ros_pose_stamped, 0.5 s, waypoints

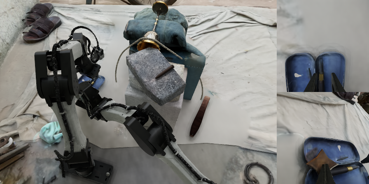R 304 395 36, 51 72 -46, 84 -30 45, 0. L 399 370 51, 26 -6 -96, -18 -98 1, 25. Camera -116 -17 782, 54 17 -82, 29 -96 -1
right_pose: {position: {x: 0.3045, y: 0.3955, z: 0.0359}, orientation: {x: -0.629, y: -0.580, z: -0.507, w: 0.106}}
right_gripper: {position: 0.0000}
left_pose: {position: {x: 0.3993, y: 0.3700, z: 0.0509}, orientation: {x: 0.987, y: -0.090, z: 0.134, w: 0.018}}
left_gripper: {position: 0.0248}

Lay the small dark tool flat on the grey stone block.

right_pose: {position: {x: 0.3046, y: 0.3999, z: 0.0276}, orientation: {x: -0.626, y: -0.574, z: -0.516, w: 0.113}}
left_pose: {position: {x: 0.3953, y: 0.3682, z: 0.0217}, orientation: {x: 0.987, y: -0.092, z: 0.132, w: 0.019}}
left_gripper: {position: 0.0233}
